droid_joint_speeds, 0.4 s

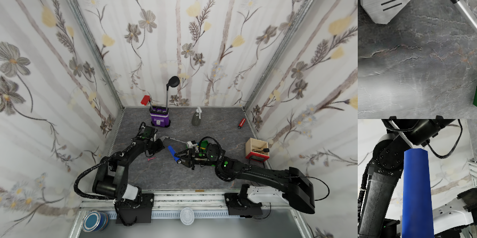R joints 59 70 39 27 -23 104, 151 72 274, 14 99 -10, -30 -5 -95, 24. L joints -13 85 48 -30 22 -38, 294 177 78, 26 -43 -86, 26 -83 49, 29. Camera -112 73 897, 63 -2 -78, -1 -100 1

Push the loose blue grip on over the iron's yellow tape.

[0.00, 0.00, 0.00, 0.00, 0.00, 0.00, 1.00, -0.25, 0.02, 0.07, 0.14, -0.12, -0.92, 0.71]
